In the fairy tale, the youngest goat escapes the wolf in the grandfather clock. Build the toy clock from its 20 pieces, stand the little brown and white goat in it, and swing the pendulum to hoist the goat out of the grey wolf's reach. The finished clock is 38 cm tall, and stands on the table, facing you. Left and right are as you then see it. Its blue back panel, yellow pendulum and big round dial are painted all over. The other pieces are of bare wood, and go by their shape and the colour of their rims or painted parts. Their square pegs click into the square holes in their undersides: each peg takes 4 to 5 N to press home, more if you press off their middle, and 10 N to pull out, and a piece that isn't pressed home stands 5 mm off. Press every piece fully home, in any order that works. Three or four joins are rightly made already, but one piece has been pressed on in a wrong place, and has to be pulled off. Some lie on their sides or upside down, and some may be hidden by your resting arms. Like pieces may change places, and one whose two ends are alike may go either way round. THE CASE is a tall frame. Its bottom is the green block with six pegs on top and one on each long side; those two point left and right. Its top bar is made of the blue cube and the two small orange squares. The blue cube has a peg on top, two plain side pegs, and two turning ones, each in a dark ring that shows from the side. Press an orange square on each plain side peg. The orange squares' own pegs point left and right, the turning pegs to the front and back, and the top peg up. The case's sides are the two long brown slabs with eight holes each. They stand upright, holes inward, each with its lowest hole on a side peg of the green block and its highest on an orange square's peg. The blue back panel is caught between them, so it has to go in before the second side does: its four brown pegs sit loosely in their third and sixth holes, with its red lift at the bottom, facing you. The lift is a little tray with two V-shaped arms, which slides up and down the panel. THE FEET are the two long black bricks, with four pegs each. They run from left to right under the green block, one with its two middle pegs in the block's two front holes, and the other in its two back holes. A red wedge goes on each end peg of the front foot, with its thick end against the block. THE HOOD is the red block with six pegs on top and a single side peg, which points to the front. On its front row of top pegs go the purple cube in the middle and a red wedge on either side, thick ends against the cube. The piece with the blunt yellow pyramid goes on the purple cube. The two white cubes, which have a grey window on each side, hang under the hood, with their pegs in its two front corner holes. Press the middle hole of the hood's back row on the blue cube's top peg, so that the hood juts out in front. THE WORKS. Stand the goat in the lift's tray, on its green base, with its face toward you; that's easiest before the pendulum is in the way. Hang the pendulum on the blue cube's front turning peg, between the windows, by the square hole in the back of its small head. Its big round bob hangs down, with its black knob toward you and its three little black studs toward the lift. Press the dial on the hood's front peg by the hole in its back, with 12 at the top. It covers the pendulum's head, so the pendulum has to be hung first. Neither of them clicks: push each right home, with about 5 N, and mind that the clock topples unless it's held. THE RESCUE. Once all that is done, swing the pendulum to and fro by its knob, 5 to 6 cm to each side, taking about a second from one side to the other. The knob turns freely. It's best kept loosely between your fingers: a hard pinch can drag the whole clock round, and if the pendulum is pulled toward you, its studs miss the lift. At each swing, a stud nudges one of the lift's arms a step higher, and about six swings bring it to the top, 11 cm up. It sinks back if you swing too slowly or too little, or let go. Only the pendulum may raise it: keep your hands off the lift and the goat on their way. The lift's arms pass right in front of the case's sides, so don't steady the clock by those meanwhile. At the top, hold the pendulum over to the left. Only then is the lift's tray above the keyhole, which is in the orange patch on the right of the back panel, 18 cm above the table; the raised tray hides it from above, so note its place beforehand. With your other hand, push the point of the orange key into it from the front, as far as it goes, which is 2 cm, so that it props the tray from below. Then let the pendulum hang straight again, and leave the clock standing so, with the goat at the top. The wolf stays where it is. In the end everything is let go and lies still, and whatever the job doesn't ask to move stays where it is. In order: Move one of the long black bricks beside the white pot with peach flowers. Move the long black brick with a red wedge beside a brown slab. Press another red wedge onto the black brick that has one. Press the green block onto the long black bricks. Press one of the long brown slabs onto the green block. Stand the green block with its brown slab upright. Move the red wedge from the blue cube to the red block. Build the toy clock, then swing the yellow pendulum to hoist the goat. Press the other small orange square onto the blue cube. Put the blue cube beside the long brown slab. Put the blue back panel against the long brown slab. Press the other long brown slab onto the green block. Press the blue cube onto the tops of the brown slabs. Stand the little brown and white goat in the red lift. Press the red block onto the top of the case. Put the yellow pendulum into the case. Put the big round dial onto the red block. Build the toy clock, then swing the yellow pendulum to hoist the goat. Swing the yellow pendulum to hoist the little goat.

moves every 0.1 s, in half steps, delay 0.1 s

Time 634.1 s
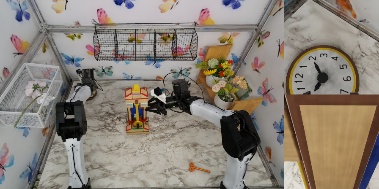C550 R502669374403525499499500600031 L412697431463567564581490557037

L479574521492500500500
L480562520493500501500
L483556517494502500500
L487554512494502500500
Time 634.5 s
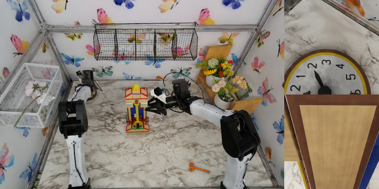C550 R502669374403525499499500600031 L409703435462568563581491559037

L491552508493502498500
L494546505493502498500
L497542503494502500500
L500544492493502498500
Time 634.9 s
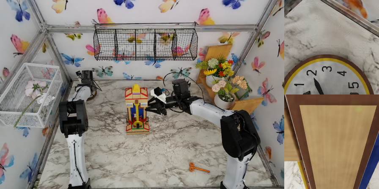C550 R502669374403525499499500600031 L408705437462568563581491559037

L502550485493502498500
L502550485493502498500
L504546486493502498500
L503528495
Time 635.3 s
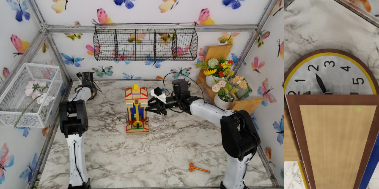C550 R502669374403525499499500600031 L408708436462569562581492559037

L500524497
L502524496
L502524496
L502524496
L502524496
L502524496
L502524496
L502524496
L502524496
L502524496
L502520496
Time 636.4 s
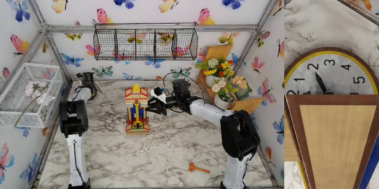C550 R502669374403525499499500600031 L408709435462569562581492558037

L500516497
L499514499
L499514499
L499514499
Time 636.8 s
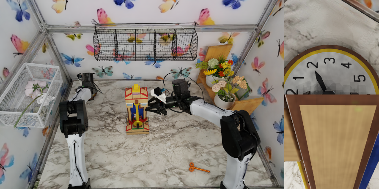C550 R502669374403525499499500600031 L408709435463569562581491558037

L499514499
L499514499
L499514499
L497514497
L499514499
L499514499
L497514497
L502514496497498500500
L504516496
L503516495
L504516496
L504514496
L503512497
L503512497
L503512497
L503512497
L503512497
L503512497
L500512497
L499510496
L499506499
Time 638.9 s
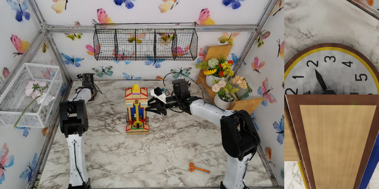C550 R502669374403525499499500600031 L408710435463570561581492558037

L499502499
hold
L500500500499498501464
L500500500499498501464
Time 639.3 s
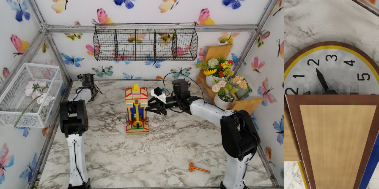C550 R502669374403525499499500600031 L408711435463570561581492559027

L500500500499498501484
L499498499499498501487
L499498499499498501487
L499500499499498501487
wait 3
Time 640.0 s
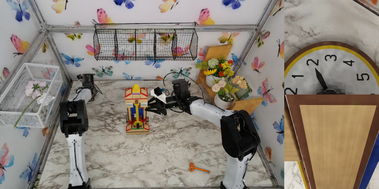C550 R502669374403525499499500600031 L408711435462570561580492560014

hold
L500480497497500500490
L503460495494500500490
L510436496495502497490
L517414501499506496490
L539400487502518493490
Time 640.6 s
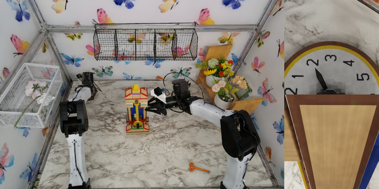C550 R502669374403525499499500600031 L408709434462572557580494560014

L561394470503532489490
L586374437502548490490
L598352418506560495490
L601336415513568502490
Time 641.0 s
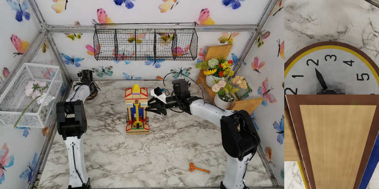C550 R502669374403525499499500600031 L414702426471577557586494551014

L599334422517570507490
L604340437525572513490
L608348444529572517490
L613348453537568521490
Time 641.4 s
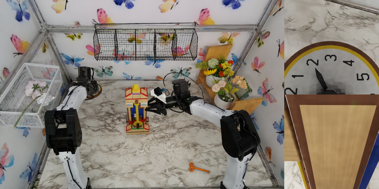C550 R502669374403525499499500600031 L427680414487573567597495524014

L614338468547566523490
L612326478554560522490
L610318482558556520490
L610314485561554518490
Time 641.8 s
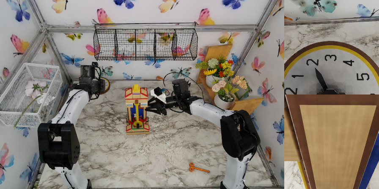C550 R502669374403525499499500600031 L443662409502562579600504494014

L609310484561552518490
L605308476564548518490
L601296469568546517490
L596284449573544516490
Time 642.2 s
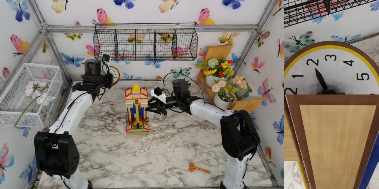C550 R502669374403525499499500600031 L458645407516545588595516474014

L592274435576544513490
L587274420576542513490
L585278411577542512490
L579282403577540512490
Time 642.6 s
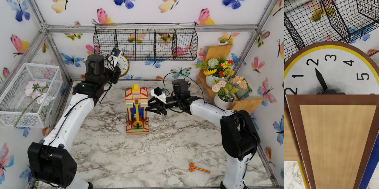C550 R502669374403525499499500600031 L472623401531524592587531463014

L576286395577538512490
L565292383579534510490
L556296370579532507490
L545304355578530506490
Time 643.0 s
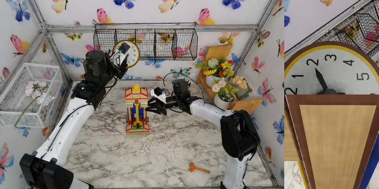C550 R502669374403525499499500600031 L483602391545502589578548460014

L537308346578528506490
L532310340579528505490
L527310337581526503490
L513318331581522500490
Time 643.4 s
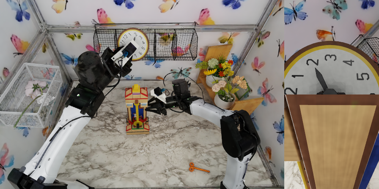C550 R502669374403525499499500600031 L491582375557479580571562466014

L503328323581520500490
L489344317579518499490
L480352312578516497490
L474362309577514496490
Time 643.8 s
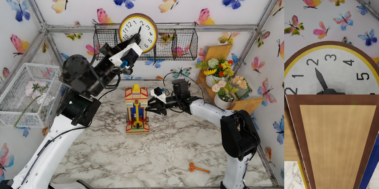C550 R502669374403525499499500600031 L495563356565458564567572479014

L470370307575514497490
L473438340570502510490
L473506374562490522490
L482584441541480534490
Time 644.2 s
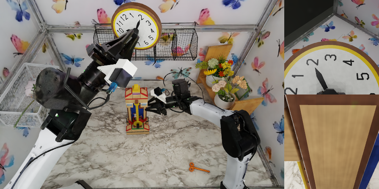C550 R502669374403525499499500600031 L494551334568443545565576499014

L490624498522474537490
L495640531511476536490
L495642542504476534490
L487638533501480531490
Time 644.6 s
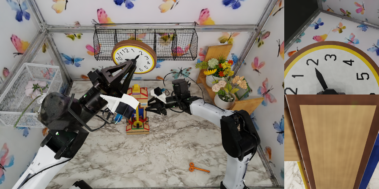C550 R502669374403525499499500600031 L493573335573454551548587509014

L480630523501482531490
L470618505504484529490
L469612498503486527490
L472622498501488528490
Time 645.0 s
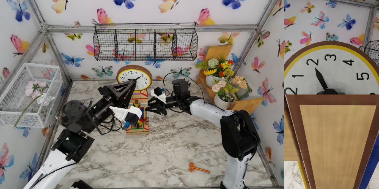C550 R502669374403525499499500600031 L492599343573473562530595506014

L474630501498490528490
L472632498497490530490
L471628494498492528490
L472604490500494524490
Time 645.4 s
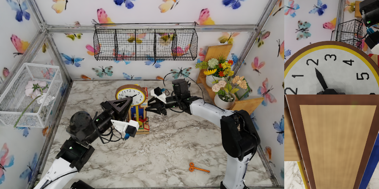C550 R502669374403525499499500600031 L488624346571490569514599500014

L472586490503496519490
L481556488506498513490
L485536486508500509490
L492504485510504505490
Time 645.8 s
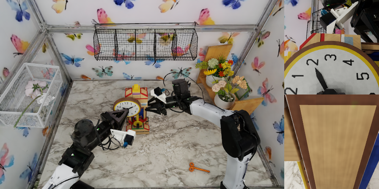C550 R502669374403525499499500600031 L484642347568502573503600494014

L494486487511504501490
L498478483513504499490
L504478480511506498490
L504478480511506498490
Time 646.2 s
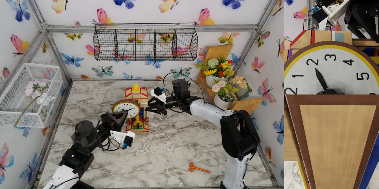C550 R502669374403525499499500600031 L483644347567504574501600494014

L501480483510506496490
L502480482510506496490
L502480482510506496490
L501480483510506496490
L502480482509506498490
L502480482509506498490
L501480483509506498490
L502478482510506496490
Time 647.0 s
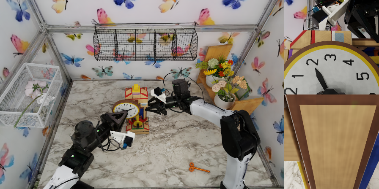C550 R502669374403525499499500600031 L483644347567504574500600494014

L502478482510506496490
L501476483511506498490
L501476483511506498490
L501478483510506496490
L529470472510506496490
L553464463510504496490
L547462466510504496490
L535450488513498494490
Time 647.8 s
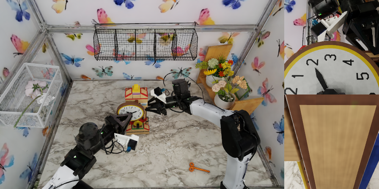C550 R502669374403525499499500600031 L489644343571505570499600494014

L522446510512492492490
L525446507513496491490
L518440508515498490490
L503434513518498487490
